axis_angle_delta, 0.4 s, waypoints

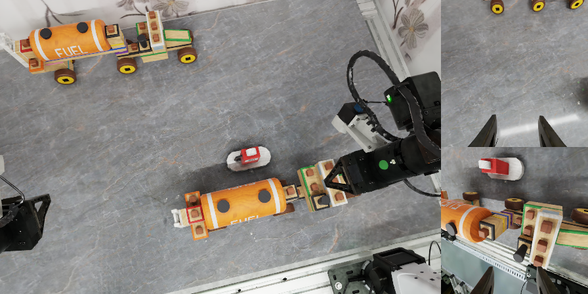R 208 -228 191, 1 43 -90, 8 -90 -43, 46. L 282 308 226, 55 -16 -82, -16 -98 8, 46. Camera 162 7 759, 26 -6 -96, -22 -98 0

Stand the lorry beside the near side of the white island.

right position: 0.3 -1.2 -0.6; rotation: -0.42 0.37 -0.83 8.2; gripper: 4.7
left position: 0.4 2.0 -0.2; rotation: 0.32 0.38 0.86 7.9; gripper: 4.7
